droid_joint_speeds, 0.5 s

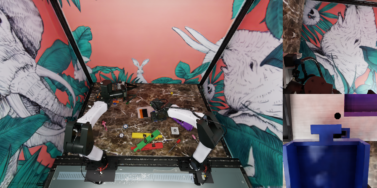R joints 42 101 70 -42 7 32, 300 -67 72, 29 9 -95, 15 -99 -5, 64. L joints -8 87 63 9 61 -82, 379 98 297, 34 -93 -12, 14 -7 99, 78. Camera -129 56 874, 64 -1 -77, 1 -100 1

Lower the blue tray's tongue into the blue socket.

[0.00, 0.01, 0.01, -0.01, 0.00, 0.01, 0.49, 0.00, 0.00, 0.00, 0.00, 0.00, 0.00, 0.19]
